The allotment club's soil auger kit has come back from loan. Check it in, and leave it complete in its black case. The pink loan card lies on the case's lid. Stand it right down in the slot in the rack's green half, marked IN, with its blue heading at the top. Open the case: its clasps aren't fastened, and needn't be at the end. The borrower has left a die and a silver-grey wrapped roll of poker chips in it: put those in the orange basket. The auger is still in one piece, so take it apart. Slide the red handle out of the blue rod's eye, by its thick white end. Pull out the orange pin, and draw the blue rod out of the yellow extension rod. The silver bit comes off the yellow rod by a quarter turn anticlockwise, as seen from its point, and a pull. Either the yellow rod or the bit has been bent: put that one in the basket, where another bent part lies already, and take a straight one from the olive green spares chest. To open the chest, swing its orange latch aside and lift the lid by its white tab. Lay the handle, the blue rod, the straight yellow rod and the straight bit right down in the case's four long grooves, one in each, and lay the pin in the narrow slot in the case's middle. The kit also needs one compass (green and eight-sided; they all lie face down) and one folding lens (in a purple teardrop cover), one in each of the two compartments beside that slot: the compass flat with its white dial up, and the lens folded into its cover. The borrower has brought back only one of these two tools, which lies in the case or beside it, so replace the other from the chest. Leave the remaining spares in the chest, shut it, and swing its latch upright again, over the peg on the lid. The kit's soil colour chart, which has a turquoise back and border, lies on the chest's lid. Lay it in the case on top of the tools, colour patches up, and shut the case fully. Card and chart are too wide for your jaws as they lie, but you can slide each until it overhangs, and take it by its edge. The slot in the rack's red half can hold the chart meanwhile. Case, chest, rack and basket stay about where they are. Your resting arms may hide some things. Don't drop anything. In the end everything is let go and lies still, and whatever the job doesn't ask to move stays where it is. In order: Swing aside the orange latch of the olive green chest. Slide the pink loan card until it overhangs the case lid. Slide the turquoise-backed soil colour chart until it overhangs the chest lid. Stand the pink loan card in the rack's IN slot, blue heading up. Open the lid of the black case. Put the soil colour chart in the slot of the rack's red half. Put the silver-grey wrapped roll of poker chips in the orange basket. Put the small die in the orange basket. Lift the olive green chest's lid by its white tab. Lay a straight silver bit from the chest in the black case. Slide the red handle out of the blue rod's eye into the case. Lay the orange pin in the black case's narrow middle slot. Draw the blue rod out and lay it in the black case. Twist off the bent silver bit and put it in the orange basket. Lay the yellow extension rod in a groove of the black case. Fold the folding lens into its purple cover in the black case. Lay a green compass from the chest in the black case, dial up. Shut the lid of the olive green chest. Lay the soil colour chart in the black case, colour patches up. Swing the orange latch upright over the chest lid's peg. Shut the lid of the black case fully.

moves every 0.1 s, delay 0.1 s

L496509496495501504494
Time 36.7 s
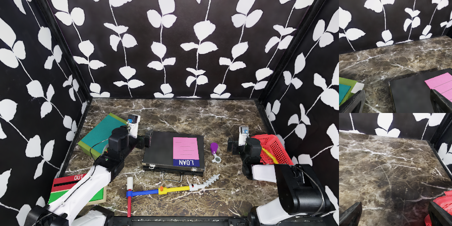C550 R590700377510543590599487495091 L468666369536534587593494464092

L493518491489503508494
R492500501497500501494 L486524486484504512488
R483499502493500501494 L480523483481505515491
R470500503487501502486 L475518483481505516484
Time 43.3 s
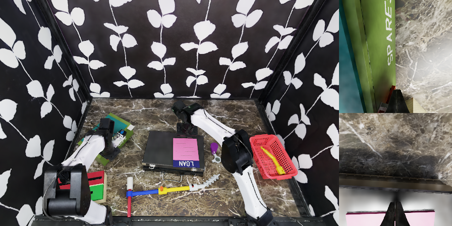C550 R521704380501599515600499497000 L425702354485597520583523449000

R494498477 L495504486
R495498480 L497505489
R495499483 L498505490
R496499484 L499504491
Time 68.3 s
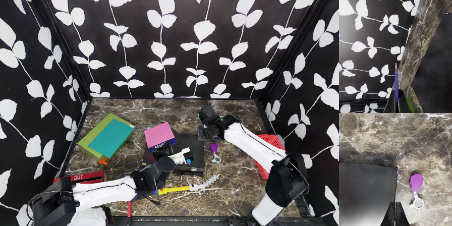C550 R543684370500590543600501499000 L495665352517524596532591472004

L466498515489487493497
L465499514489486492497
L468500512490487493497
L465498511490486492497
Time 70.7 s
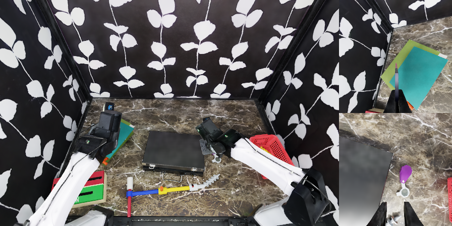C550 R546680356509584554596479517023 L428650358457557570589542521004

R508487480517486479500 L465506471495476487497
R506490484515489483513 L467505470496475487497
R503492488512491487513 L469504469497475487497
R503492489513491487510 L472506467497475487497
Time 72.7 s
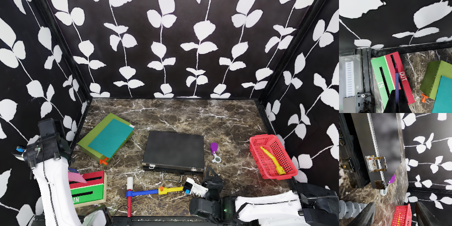C550 R539693328498532595515406532055 L393654316446583510510494599004

R485499502510493498500 L505519471495483491497
R486496504509494500500 L505518474495484491497
R490497504508495500500 L504517476494486491497
R493498506506497500500 L505519480494490492497
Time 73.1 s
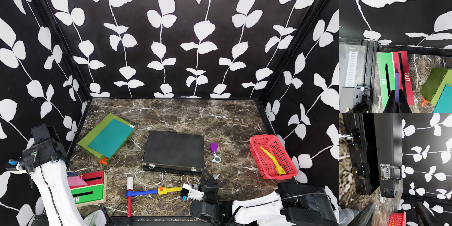C550 R536697328492526596504404527055 L392656310449586504493491599004

R495495508504499502500 L506520484493494493497
R497496509503500503500 L507521485493495494497
R499499508 L505518487494495495497
R500501507501499501500 L504516489495496496497
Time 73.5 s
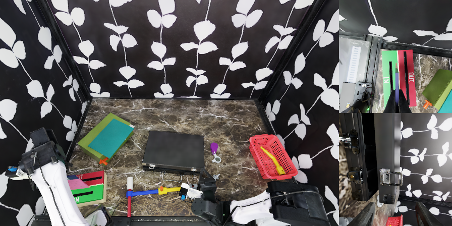C550 R534697330491523597502403523055 L392660308452588501487492599004

R502502504 L503513490495496496497
R503501502500500501500 L503511491494497496497
R503501500 L503509492494497496497
R503501500 L503509491494498496497
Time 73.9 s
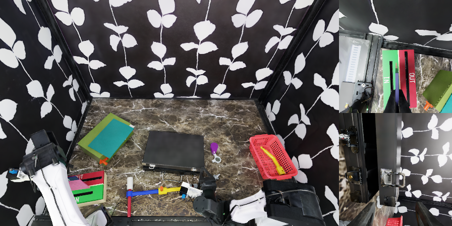C550 R535698331491523597501403523055 L392661307452588501486491599004

R502501500 L504509491494498496497
R502501500 L504509491494498496497
R502501500 L504508492494498496497
R502501500 L503506493494499497497
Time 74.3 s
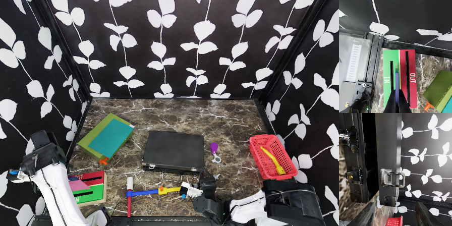C550 R535698331491523597501403523055 L392662307453588499485493599004

R502501500 L502504494496499498497
R502500500 L502502496
L501500497
hold
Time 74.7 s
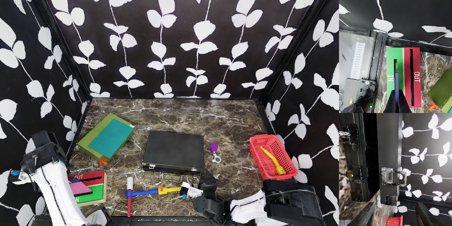C550 R536698331491523597501403523055 L393664305455589495483497599004

hold
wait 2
L496500501
L494502501500501501497
L492503502
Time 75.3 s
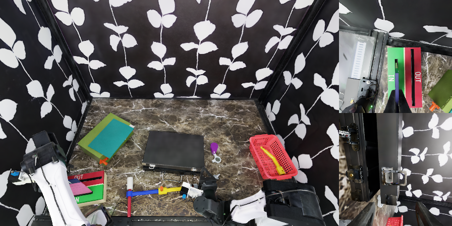C550 R536698331491523597501403523055 L393664305455589494483497598004

L493503502
L495501502501501501497
L497500502
L498500502
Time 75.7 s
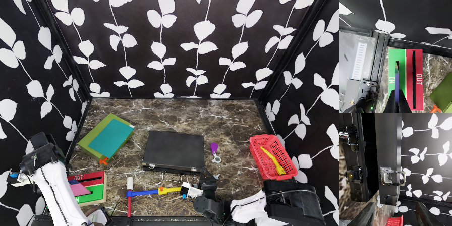C550 R536698331491523597502403523055 L392665304455589494482498598004

L498500503
L498500503
L498499503
L498499503
L498499502
L499499502
hold
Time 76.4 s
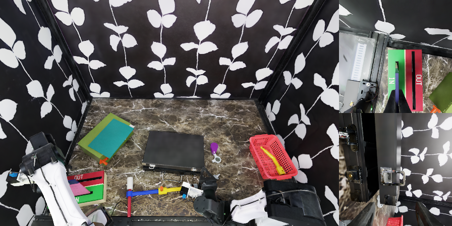C550 R536698331491523597502403523055 L391665304455589494482498598004

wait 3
L501503501
L501505502
L501507502
L501506503
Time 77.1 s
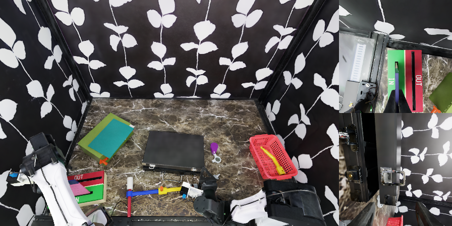C550 R536698331491523597502403523055 L391666304455589494483498598004

L501506503
L500505502
L500506502
L500506502
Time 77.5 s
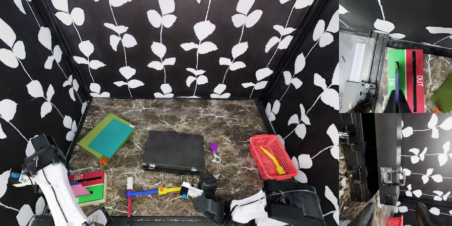C550 R536698331491523597502403523055 L391667305455589494483498598004

L501508502
L500510502
L500513503
L500515503
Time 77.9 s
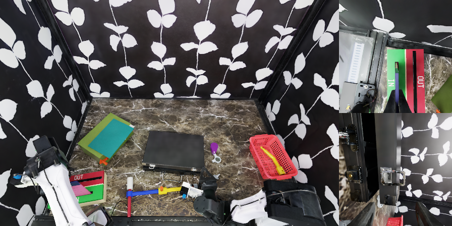C550 R536698331491523597502403523055 L391670305455589494483498598004

L500516502
L500514502
L500511502
L500509502
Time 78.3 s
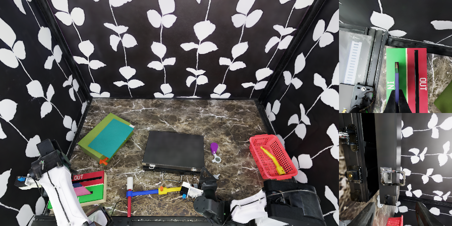C550 R536698331491523597502403523055 L391676305455589494483498598004

L500508501
L500508501
L500508501
L501506501
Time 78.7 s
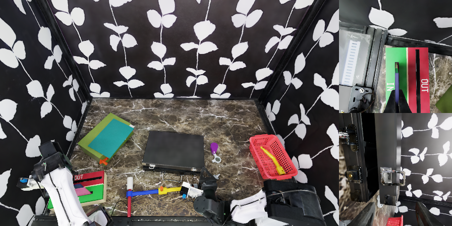C550 R536698331491523597502403523055 L391678305455589494483497598004

L501503500
hold
hold
hold
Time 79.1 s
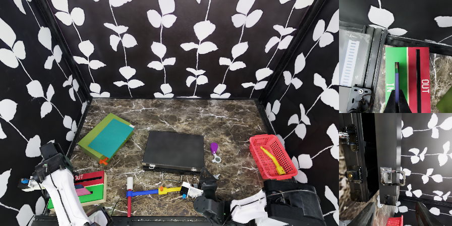C550 R536698331491523597502403523055 L391679305455589495483497598004

hold
R496499505500499501500
R492497509501498502500
R493499512
R494502512
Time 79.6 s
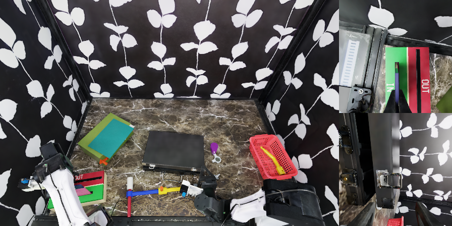C550 R535697333491522597504403522055 L391679305455589495483497598004

R496503512
R497504512500499499500
R499504508500500498500
R501505505
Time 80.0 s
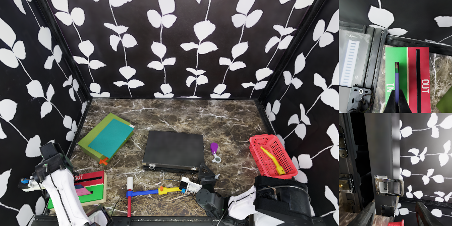C550 R535698337491522597504403522055 L391679305455589495483497598004

R500495504498500498500
R500487505496499498500
R503482505490498495500
R505480506486497492500
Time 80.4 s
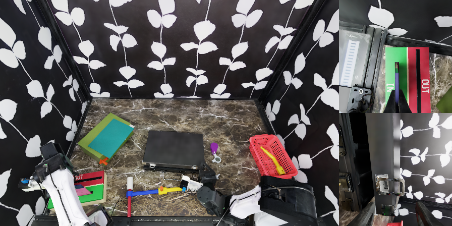C550 R536696338490524597503403525055 L391679305455589495483497598004

R505478509482496490500
R505479510478494489500
R502476515477493493500
R499472518478492498500
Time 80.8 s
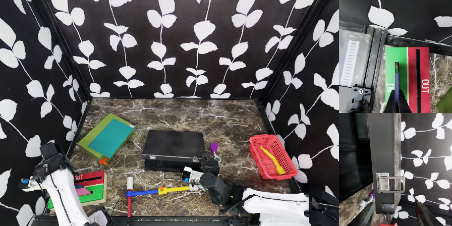C550 R536685343487537592502407538055 L391679305455589495483497598004

R497470523480491500500
R495469525481490501500
R495468530483490502500
R495470533484491502500
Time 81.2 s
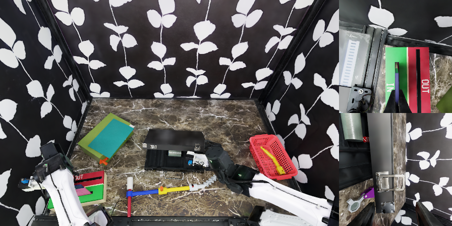C550 R538673352483552583504416554055 L391679305455589495483497598004

R495477534484492502500
R496481533485492502500
R495489524488492501500
R497492525489493501500
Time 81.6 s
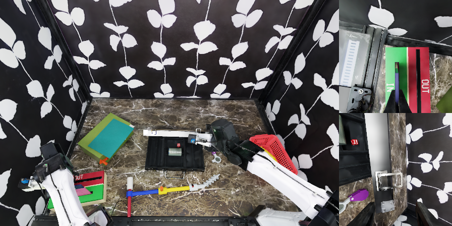C550 R539663365479562576506424564055 L391679305455589495483497598004

R498494528489495501500
R500494531490497501500
R501497534490497501500
R502502532489497500500
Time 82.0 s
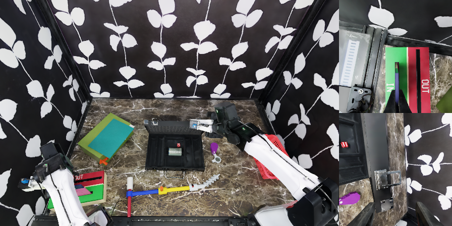C550 R540658376475566571508429570055 L391679305455589495483497598004

R503505529490498500500
R502509524490498499500
R503513517489497499500
R503515514489497498500
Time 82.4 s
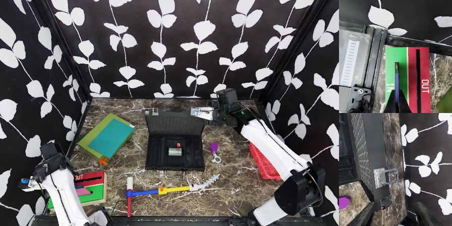C550 R540655387473568568510432573055 L391679305455589495482497598004

R502516508490497498500
R502517505491498498500
R502517503491498498500
R502517505491498498500
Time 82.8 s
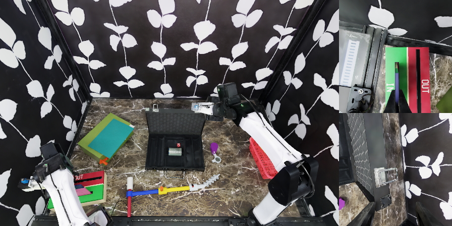C550 R541656391472571565510435575055 L391679305455589495482497598004

R501514506492498498500
R499507507494498499500
R497503505496497500500
R497503504497498500500
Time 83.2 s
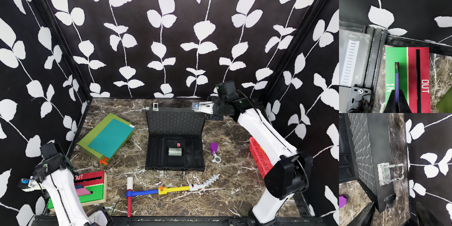C550 R542659394474574561509439578055 L391679305455589495482497598004

R498502504
R497502503
R497502503
R497503501
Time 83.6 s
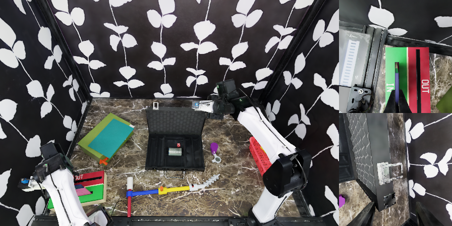C550 R543658395474575561510439579055 L391679305455589495482497598004

R497504501
R497504501
R497504500
R497504500
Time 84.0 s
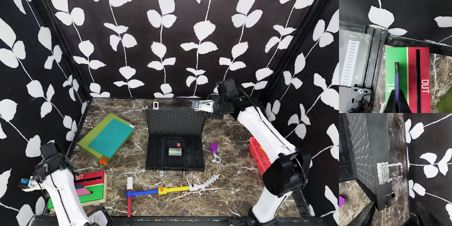C550 R543658395474575561509439579055 L391679305455589495482497598004

R497503499
R498502499
hold
hold
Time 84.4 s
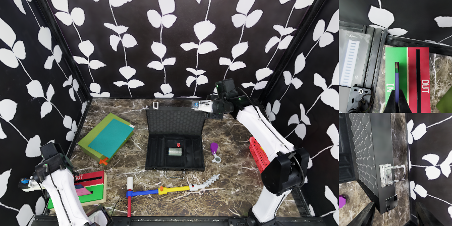C550 R542659395473576559508441580055 L391679305455589495482497598004

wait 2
L500500500500500500519
L500501500500500500519
L500500500500500500515
L499495502
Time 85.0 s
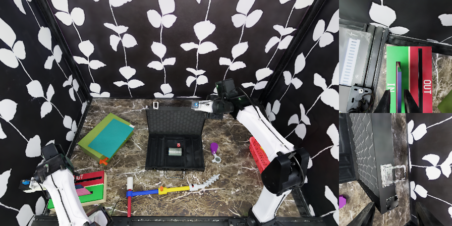C550 R542659395473576559508441580055 L392680304455589494481498598021

L499494503
L499494503
L498484502
L498474501
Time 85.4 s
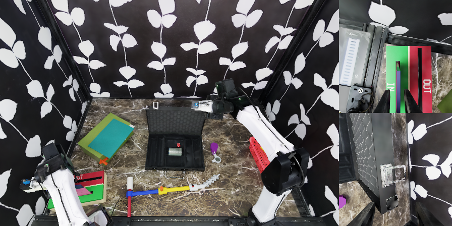C550 R542659395473576559508441580055 L392679305455589494482497598021

L499463501504501501506
L502459499507502501506
L504470497506502500500
L503479508502509502500
